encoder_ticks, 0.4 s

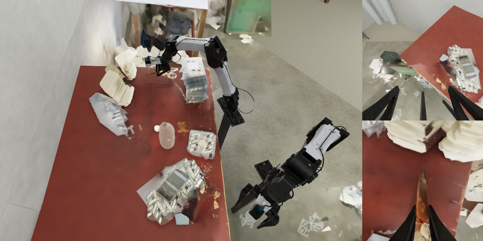R joints -51 118 101 -52 -20 -43, 349 -568 118, 48 -5 -88, -9 -100 1, 25. L joints 20 63 72 -56 0 0, 279 333 278, 65 24 -72, 34 -94 -1, 94. Camera 535 353 1079, -18 -49 -85, -94 35 0
1470,3395,3201,1456,1826,1563,25,2281,2760,2873,1407,2052,2050,94

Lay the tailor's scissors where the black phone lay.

1372,3482,3222,1498,1823,1549,0,2281,2760,2873,1407,2052,2050,94
